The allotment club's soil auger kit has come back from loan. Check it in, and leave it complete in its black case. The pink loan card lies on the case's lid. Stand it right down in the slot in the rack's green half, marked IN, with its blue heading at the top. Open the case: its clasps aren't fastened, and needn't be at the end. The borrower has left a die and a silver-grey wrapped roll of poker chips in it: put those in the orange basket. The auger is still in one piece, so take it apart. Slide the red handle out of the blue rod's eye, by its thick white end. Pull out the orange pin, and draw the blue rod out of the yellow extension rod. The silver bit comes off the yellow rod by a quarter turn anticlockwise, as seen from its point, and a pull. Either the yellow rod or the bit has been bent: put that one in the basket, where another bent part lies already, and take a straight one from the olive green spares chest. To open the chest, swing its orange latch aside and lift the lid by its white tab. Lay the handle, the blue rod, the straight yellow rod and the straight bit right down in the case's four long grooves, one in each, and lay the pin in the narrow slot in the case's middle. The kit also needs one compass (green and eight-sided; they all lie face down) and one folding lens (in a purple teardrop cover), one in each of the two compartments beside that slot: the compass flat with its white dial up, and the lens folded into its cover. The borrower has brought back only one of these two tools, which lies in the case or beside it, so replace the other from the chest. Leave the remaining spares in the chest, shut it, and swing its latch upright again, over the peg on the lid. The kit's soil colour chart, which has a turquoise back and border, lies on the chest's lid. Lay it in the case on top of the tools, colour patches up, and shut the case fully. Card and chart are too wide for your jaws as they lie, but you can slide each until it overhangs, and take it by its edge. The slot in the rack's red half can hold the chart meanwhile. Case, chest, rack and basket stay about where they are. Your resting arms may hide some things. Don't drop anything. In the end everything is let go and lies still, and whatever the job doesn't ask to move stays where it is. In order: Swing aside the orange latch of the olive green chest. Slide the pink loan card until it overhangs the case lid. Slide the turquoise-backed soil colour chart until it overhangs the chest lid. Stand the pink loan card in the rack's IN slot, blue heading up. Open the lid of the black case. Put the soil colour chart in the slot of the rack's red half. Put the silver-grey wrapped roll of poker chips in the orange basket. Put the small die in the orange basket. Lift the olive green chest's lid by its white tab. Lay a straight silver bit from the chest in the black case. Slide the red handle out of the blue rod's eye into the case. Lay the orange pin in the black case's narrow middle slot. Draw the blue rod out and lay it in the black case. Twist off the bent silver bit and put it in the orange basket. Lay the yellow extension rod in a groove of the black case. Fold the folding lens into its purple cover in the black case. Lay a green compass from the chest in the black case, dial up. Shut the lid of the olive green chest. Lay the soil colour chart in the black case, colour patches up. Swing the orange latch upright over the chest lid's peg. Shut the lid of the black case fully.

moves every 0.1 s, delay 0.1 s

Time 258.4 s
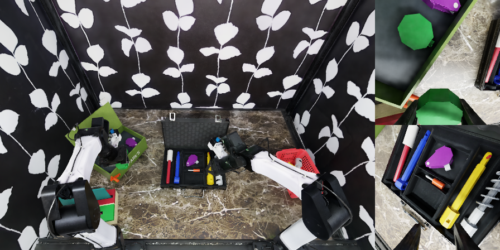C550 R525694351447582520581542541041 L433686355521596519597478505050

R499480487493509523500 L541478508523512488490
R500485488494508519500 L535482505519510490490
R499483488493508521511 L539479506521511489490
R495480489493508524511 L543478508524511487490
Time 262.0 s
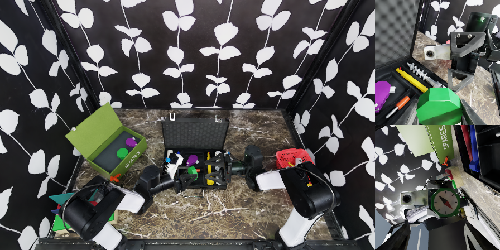C550 R516683346400507499507592462067 L505686345589516542545463419050

R499496496503498501500 L505481499507501495490
R499496496503498501500 L505480499507501495490
R499496496503498501500 L505480499507501495490
R499496496502498501500 L504481500507500495490
R499496497 L503483501506500495490
R500496498 L501486502504500496490
R500497498 L500491501503500498490
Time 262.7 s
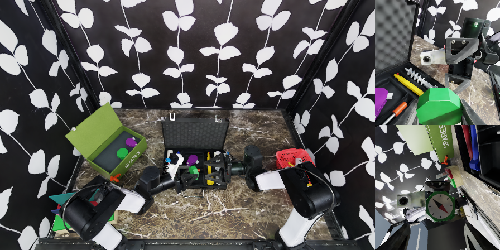C550 R516683345400507497507592463067 L506683345590511542543465417050

R500497499 L500495501
R500497500 L500497501
R500497500 L500497501
R500498500 L500497501
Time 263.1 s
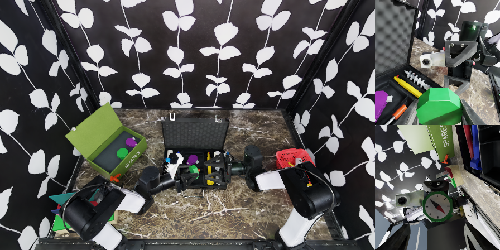C550 R516683345400506497507593463067 L506682345590510542543466416050

L500498501
hold
hold
hold
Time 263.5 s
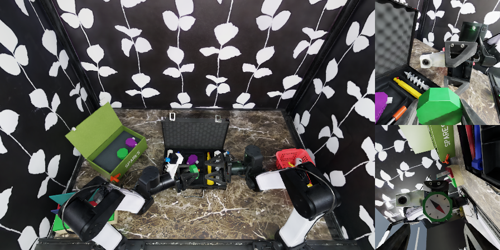C550 R516682345400506497507593464067 L506681345590509542542466416050

hold
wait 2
R493501500
R485501499
R479501502500502501500
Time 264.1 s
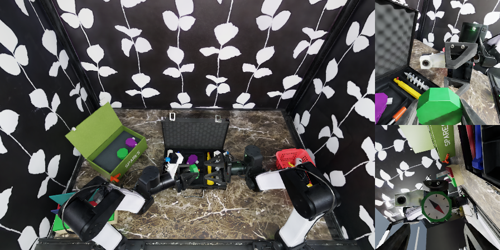C550 R514682344400506495507593465067 L506681345590509542542466416050

R479502507500505501500
R485504511499506500500
R488505511498506499500
R489505511498505499500
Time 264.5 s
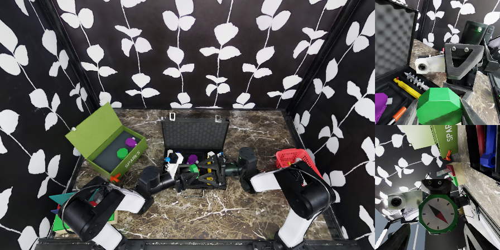C550 R508681343400505495506594466067 L506681345590509542542466416050

R489506509498504499500
R490508508498503499500
R491509507497503499500
R490508506497503499500
